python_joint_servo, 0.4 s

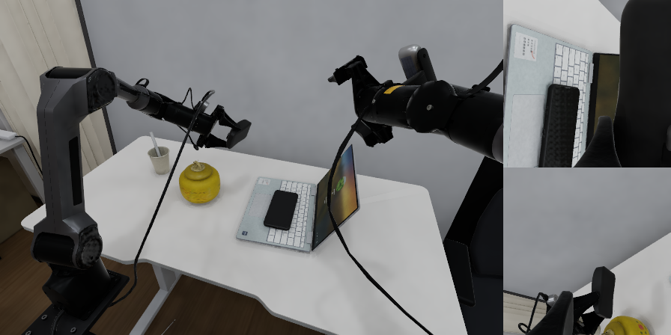R joints 28 67 -55 14 10 47, 343 -114 421, 81 48 -32, -1 -55 -83, 100. L joints 8 115 -77 -74 53 32, 479 195 224, 45 -74 -50, 14 -50 85, 64. Camera -189 -102 620, 77 27 -58, 33 -95 0
right.servo_j([0.490, 1.164, -0.958, 0.236, 0.177, 0.829])
right.gripper.move(0.100)
left.servo_j([0.133, 2.013, -1.344, -1.290, 0.931, 0.559])
left.gripper.move(0.064)

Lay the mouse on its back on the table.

right.servo_j([0.606, 1.539, -1.127, 0.279, -0.157, 1.093])
left.servo_j([0.072, 1.952, -1.238, -1.417, 0.869, 0.493])
left.gripper.move(0.058)
